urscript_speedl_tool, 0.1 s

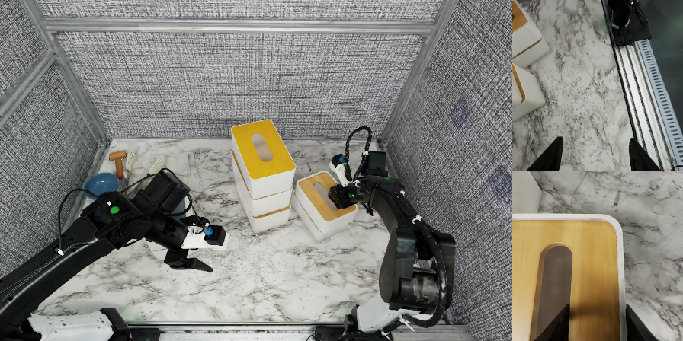R 260 761 531, -24 82 52, 91 0 42, 49. L -98 633 275, 65 75 -7, -19 8 -98, 60. Camera 881, 0 77 63, 100 -1 0

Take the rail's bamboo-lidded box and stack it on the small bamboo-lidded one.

speedl(in_tool([0.000, 0.000, 0.000, 0.00, 0.00, 0.00]), a=5) # right
rq_move(179) # right
speedl(in_tool([0.000, 0.000, 0.000, 0.00, 0.00, 0.00]), a=5) # left
rq_move(91) # left
